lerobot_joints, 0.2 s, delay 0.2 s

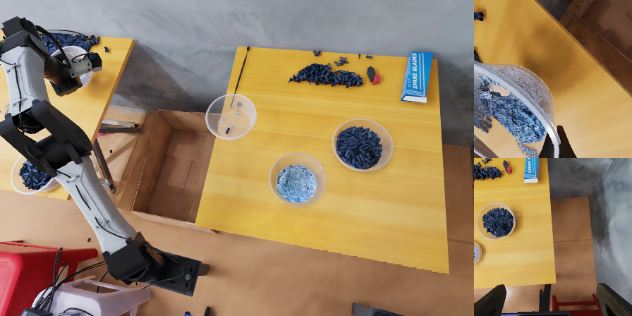R joints -13 77 99 -85 -6 -11, 269 -347 811, 47 0 -88, -2 -100 -1, 92. L joints 42 149 146 -64 0 90, 432 696 574, 27 26 -93, -69 -62 -37, 5. Camera 65 20 1221, 33 20 -92, 24 -96 -12
{"right_j1.pos": -13.4, "right_j2.pos": 76.6, "right_j3.pos": 98.6, "right_j4.pos": -85.0, "right_j5.pos": -6.2, "right_j6.pos": -11.0, "right_grip.pos": 100, "left_j1.pos": 42.3, "left_j2.pos": 149.2, "left_j3.pos": 145.6, "left_j4.pos": -64.4, "left_j5.pos": -0.4, "left_j6.pos": 90.1, "left_grip.pos": 5}

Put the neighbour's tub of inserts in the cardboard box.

{"right_j1.pos": -13.4, "right_j2.pos": 76.6, "right_j3.pos": 98.6, "right_j4.pos": -85.0, "right_j5.pos": -6.2, "right_j6.pos": -11.0, "right_grip.pos": 100, "left_j1.pos": 42.2, "left_j2.pos": 149.8, "left_j3.pos": 147.1, "left_j4.pos": -65.0, "left_j5.pos": -0.3, "left_j6.pos": 90.0, "left_grip.pos": 0}
